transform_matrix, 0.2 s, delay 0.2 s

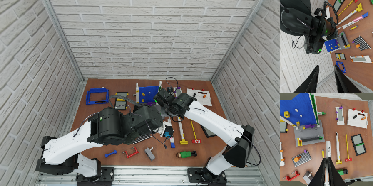R 290 -99 228, 50 -12 -86, -3 -99 11, 5. L 162 36 417, 73 -36 -58, -52 27 -81, 36. Camera -121 68 897, 62 0 -78, 1 -100 1
right matrix: 0.864 -0.035 0.502 0.290 0.028 -0.993 -0.116 -0.099 0.503 0.114 -0.857 0.228; gripper: 0.005
left matrix: -0.448 -0.516 0.730 0.162 -0.894 0.269 -0.359 0.036 -0.011 -0.814 -0.581 0.417; gripper: 0.036

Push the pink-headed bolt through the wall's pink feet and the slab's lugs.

right matrix: 0.864 -0.035 0.502 0.290 0.028 -0.993 -0.117 -0.099 0.502 0.116 -0.857 0.228; gripper: 0.000
left matrix: -0.673 -0.375 0.638 0.118 -0.723 0.516 -0.460 -0.006 -0.157 -0.771 -0.618 0.411
